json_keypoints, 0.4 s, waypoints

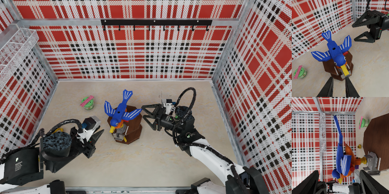R 294 -65 261, 48 87 -8, -3 -7 -100, 68. L 178 103 318, 76 -53 -37, -62 -76 -20, 19. Camera -124 -61 876, 64 -1 -77, -1 -100 1
{"right": {"points": [236.3, -169.6, 270.1, 295.7, -61.8, 304.6, 292.9, -68.1, 216.8]}, "left": {"points": [86.3, 167.2, 362.3, 165.5, 88.4, 314.4, 190.0, 118.1, 322.1]}}

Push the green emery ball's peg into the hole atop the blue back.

{"right": {"points": [226.9, -180.4, 268.5, 284.6, -71.1, 301.1, 281.6, -78.9, 213.5]}, "left": {"points": [86.4, 167.2, 362.5, 165.5, 88.3, 314.5, 190.1, 118.2, 322.3]}}
